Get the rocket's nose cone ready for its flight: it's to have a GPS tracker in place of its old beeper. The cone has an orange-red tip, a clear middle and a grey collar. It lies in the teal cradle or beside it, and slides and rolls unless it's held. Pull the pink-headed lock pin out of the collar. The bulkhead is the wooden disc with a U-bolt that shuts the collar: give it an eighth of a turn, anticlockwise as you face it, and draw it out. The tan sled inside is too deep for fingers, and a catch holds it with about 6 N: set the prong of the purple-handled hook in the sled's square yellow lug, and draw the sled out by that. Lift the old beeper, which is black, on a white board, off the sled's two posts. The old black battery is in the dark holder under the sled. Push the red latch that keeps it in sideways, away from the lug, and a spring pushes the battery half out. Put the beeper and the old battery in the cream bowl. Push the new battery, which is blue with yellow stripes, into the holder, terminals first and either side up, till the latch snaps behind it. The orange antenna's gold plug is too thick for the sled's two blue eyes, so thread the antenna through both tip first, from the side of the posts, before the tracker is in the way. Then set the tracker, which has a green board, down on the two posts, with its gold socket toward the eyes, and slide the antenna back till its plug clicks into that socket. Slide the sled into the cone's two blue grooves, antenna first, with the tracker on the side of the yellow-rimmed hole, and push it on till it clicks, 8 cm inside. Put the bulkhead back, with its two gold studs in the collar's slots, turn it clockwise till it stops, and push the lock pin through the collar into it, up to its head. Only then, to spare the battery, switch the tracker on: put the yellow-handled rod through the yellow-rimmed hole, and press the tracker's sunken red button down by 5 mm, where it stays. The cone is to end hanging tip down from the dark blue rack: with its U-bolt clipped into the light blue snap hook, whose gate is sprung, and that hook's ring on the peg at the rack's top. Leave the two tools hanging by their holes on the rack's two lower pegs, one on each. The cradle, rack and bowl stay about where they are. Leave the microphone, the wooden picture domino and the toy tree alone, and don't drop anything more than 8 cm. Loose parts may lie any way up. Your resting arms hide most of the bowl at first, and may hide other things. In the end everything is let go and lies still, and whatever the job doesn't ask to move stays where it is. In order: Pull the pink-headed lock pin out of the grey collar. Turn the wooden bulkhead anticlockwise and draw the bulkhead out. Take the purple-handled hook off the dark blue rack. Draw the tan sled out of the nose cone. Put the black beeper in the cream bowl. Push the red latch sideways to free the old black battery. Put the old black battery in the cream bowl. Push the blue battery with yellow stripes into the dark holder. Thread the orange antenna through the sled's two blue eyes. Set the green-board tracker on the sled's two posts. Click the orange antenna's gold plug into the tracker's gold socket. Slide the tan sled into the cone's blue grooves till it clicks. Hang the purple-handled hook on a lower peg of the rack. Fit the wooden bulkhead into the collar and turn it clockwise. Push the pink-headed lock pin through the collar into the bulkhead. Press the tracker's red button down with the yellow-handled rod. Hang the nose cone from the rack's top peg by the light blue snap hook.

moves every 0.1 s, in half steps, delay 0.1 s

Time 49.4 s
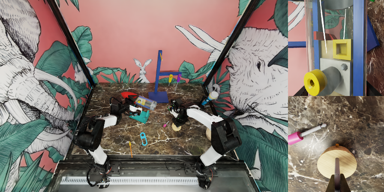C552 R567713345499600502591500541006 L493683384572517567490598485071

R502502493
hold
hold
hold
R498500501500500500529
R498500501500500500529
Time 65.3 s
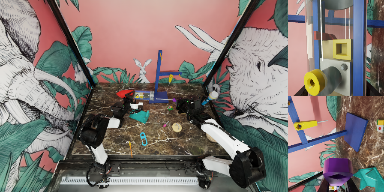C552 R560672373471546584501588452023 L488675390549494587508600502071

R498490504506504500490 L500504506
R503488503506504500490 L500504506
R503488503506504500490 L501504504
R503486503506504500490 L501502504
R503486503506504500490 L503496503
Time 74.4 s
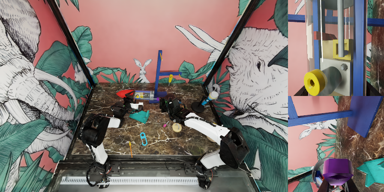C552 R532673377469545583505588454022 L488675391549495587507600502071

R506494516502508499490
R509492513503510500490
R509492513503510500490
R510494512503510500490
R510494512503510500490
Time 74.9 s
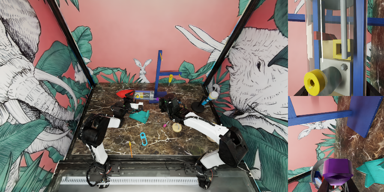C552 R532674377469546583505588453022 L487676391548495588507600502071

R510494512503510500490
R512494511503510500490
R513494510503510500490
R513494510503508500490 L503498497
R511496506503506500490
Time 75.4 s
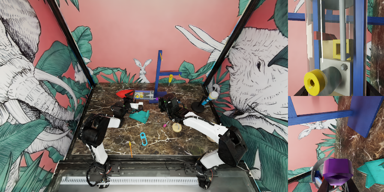C552 R531674378469546584505588454022 L487676391547495588507600502071

R511496506503506500490
R511496506503506500490
R508496506
R508496506
R507496505
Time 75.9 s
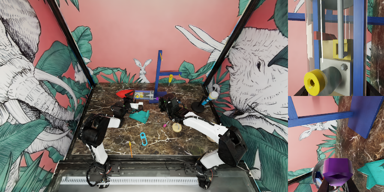C552 R532673378472545585504589454022 L487676391548495588507600502071

hold
R492500497
R492500497
R492500497
R492502497
R492502497
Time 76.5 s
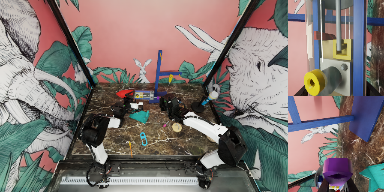C552 R533673379474544586503589455022 L487675391548495588507600502071

R492502497
R495502497
R493504495
R495504497
R495504497
R497504497
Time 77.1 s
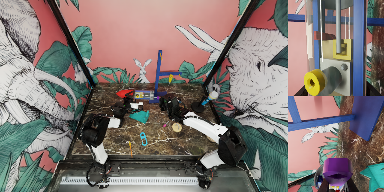C552 R533673379473544586503589455022 L488675391548494587507600503071

R497504497
hold
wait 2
R506506500
R513508502
R517510504499502498490
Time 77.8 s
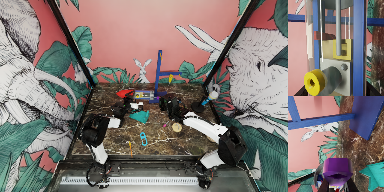C552 R533673379472544585504589455022 L488675391548494587507600503071

R520508504
R521502503
R525502502
R531502499
R537500497502506499490
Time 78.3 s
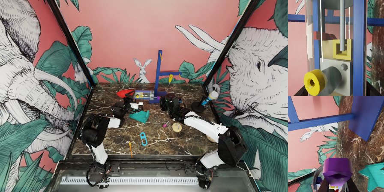C552 R534674380470545584504589454022 L488675391548494587507600503071

R544500496500506497490
R546498495500508497490
R549496495500508494490 L494502502
R551496495500510494490 L493502504
R551496495500510494490 L488502505
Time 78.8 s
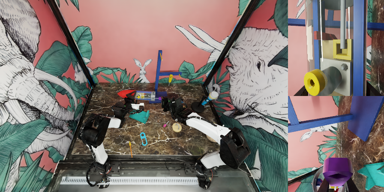C552 R537674379468544584504589454022 L490675390551494586507600502071

R554496495500512494490 L485502507
R557496493500512494490 L482502507499494498490
R560496493499512493490 L481502509499492498490
R546498492498510494490 L493502504
R536500490498506494490 L506502498
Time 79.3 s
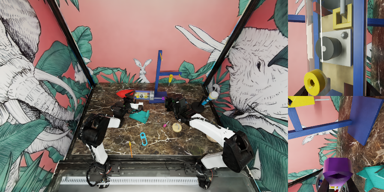C552 R543674378470544585503589455022 L487675391548495588507600503071

R535502488496504495490 L513502494500506500490
R539502487497504497490 L513502494500506500490
R535502488 L513500494500506500490
R534502487 L512500495
R532502488 L507500496
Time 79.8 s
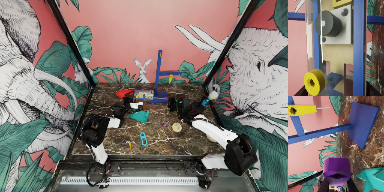C552 R547673378471544585503589455022 L487675391547495588507600502071

R536502487 L506500498
R532502488 L506500498
R533500490 L504500499
R535500491496504495490
R539502490497504497490
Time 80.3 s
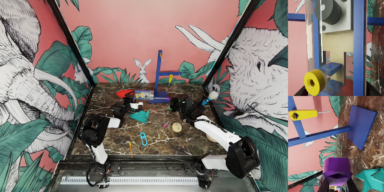C552 R551673377471544585503589455022 L487675391548495588507600502071

R535502488497504497490
R536502490497504497490
R536502490499504496490
R539502490499504496490
R536502490497506497490
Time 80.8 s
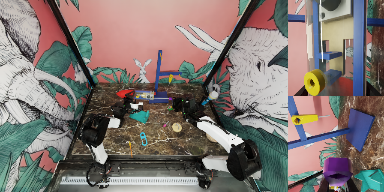C552 R555673377470544585503589455022 L488675391549495587507600502071

R533500493497506497490
R533498495497506497490
R534498497500508497490
R537496497500508497490
R537494497500510497490
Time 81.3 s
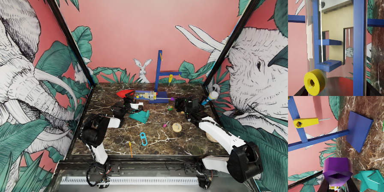C552 R558672377470544584503589454022 L488675391549495587507600502071

R534494497500510497490
R529496496500510497490
R526496496500510497490
R524496498500510497490
R524496498502510499490
R524496498502510499490
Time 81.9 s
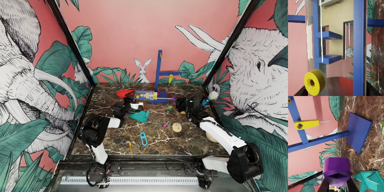C552 R560672377470544584504589454022 L488675391549495587507600502071

R521496497502508499490
R516496500500508497490
R510500502
R507500502
R507500502
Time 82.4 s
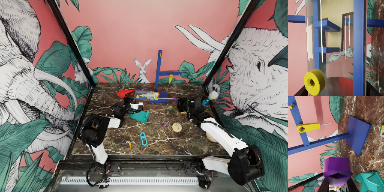C552 R562672376472544585503589455022 L488676391549495587507600502071

R505498503
R505498503
R505498503
R505498503
R505498503
R504498502
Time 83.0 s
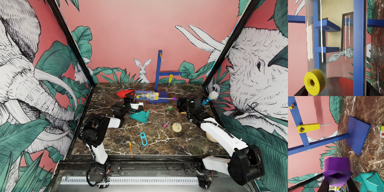C552 R562672376473545585503589455022 L488676391549495587507600502071

R504498502
hold
hold
hold
hold
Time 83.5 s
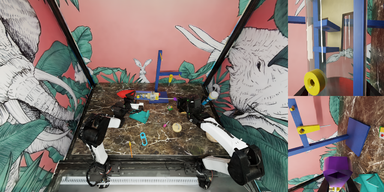C552 R563672376474545586503589454022 L489676391550495587507600502071

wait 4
R499496490498502501490
R500494479498504501490
R496488471
R490486467
R477488461498492504490
R468492459498484507490
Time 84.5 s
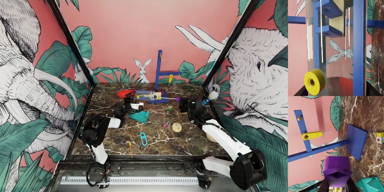C552 R567670374483545588501589454022 L489675391550494587507600503071

R483496459495480507490
R500500457495476507490
R498524446479474510490
R484550432466470513490
R458578417451464513490
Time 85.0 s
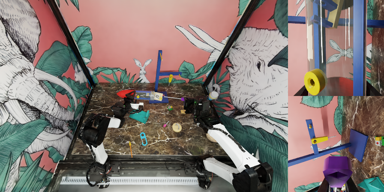C552 R574665368486544589498589455022 L488675391549494587507600503071

R447588408442462516490
R445594405438464517490
R449590404439468518490
R451566421452472518490
R452564420452472521490
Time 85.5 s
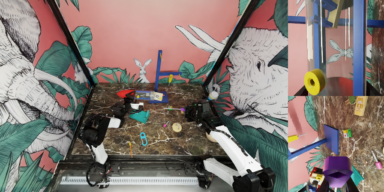C552 R573678356479568571501572431022 L488675391549494587507600503071

R452564417450474522490
R453554427457476521490
R453562421453476522490
R454570416449476523490
R455564423453478522490
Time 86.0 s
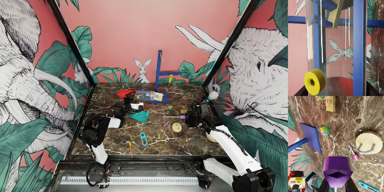C552 R572686346475581554501556417022 L488676391549495587507600502071

R455572414450478522490
R456580406446478523490
R457578410449478523490
R457580408447480524490
R457580408447480524490
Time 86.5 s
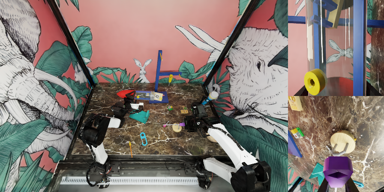C552 R572697337473590534503536407022 L488676391549495587507600502071

R457576410450480525490
R458582415453480525490
R459578422458480525490
R459574427464482526490
R458556442471482525490
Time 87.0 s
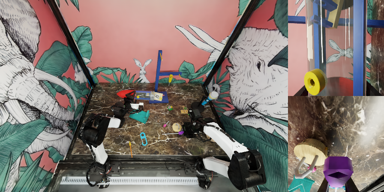C552 R571712327471595512506514401022 L488676391549495587507600502071

R458546454480486525490
R460538463484488524490
R462536462486490523490
R463530463486490523490
R463526463486490523490
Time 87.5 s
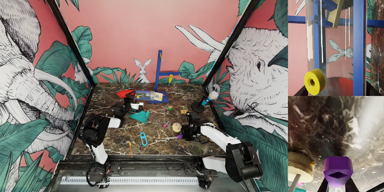C552 R571720325470595506508509401022 L488676391549495587507600502071

R463526463486490523490
R463526460486492523490
R465522459484492522490
R471520454482492518490
R473518450480492517490
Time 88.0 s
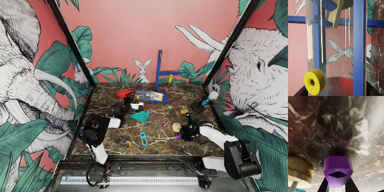C552 R570722326467594507509511401022 L488676391549495587507600502071

R474518448479492515490
R474516448479492515490
R474516448479492515490
R474516448479492515490
R474516448479492515490
R474516448479492515490
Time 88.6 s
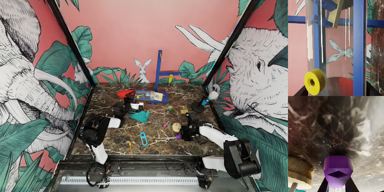C552 R569723326467594507509510401022 L488676391549495587507600502071

R476512454482494516490
R480504464486494515490
R482502470489496512490
R484502472488496510490
R484502472488498510490
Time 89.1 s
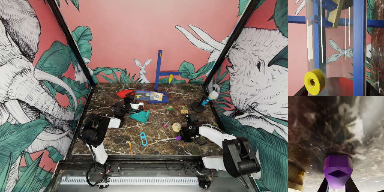C552 R569724323465594504510508401022 L488676391549495587507600502071

R484502472488498510526
R484502472488498510526
R485502473489498509522
R494502481493500504500
R499500493
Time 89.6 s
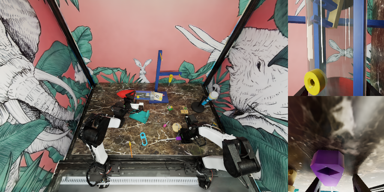C552 R567724320460592499511504401046 L488676391549495587507600502071

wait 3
R503500503
R503500503
R503500503
R503500503
R503500503
R503500503
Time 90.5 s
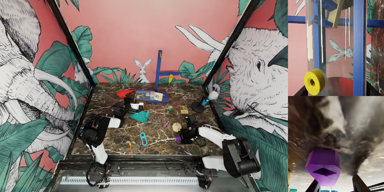C552 R566725319460592498511503401046 L488676391549495587507600502071

R503500503
R503500503
R503500503
R503500503
R501500504
R501500504
R501500504
R501500504
R501500504
R501500504
R501500504
R501500504
R501500504
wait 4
R507470502
R514440501
R514412501501498502500
R504418499499498508500
R495422494502488511534 L499502498497500500490
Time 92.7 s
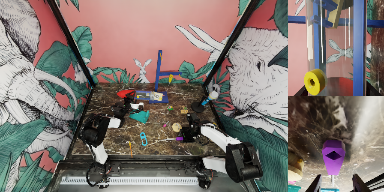C552 R570718322464593502510506401046 L488676391549495587507600502071

R490424488502482514534 L499504498
R482426500514470517518 L497506497494502500490
R474432512525464520500 L497508497493502501490
R468446515530456522500 L497510497493502501490
R466450519532454522500 L499512496493502501490
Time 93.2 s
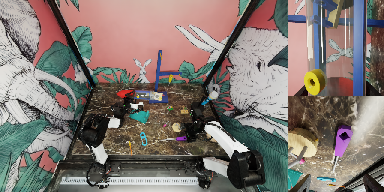C552 R571707323464593504523513404079 L488675391549495587507600501071

R463448527535452522500 L500516494493502501490
R461444531539452524500 L502516493493504501490
R459444532541450526500 L502516493493504501490
R458444537543450526500 L501516492491502502490
R457444539546450523500 L499516493491502502490
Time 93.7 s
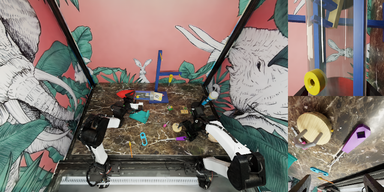C552 R569704326460591508547528416079 L488676391550497587507600500071

R457442542549450523500 L499516493491502502490
R457442542549450523500 L500518494493502501490
R456440544551450522500 L500522494491502502490
R456440544552450521500 L500522494491502502490
R456440544552450521500 L499520493491502502490
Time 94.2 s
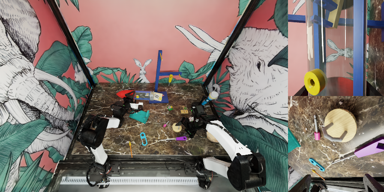C552 R566700331454587515566545440079 L488676390550498587507600498071

R456438544554450520500 L499518493493502501490
R456436544555450521500 L499516493493502501490
R456438544557450520500 L499516493493502501490
R456438544557450520500 L499516493493502501490
R456436544557450517500 L499516493493502501490
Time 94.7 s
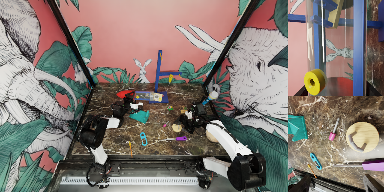C552 R563697336448582523577557470079 L488677390550500587507600496071

R456436541558450516500 L499516493494502502490
R456438541558450516500 L499516493494502502490
R456438541558450516500 L499514493494502502490
R457438539560450514500 L499510496
R456440538559450513500 L500506497
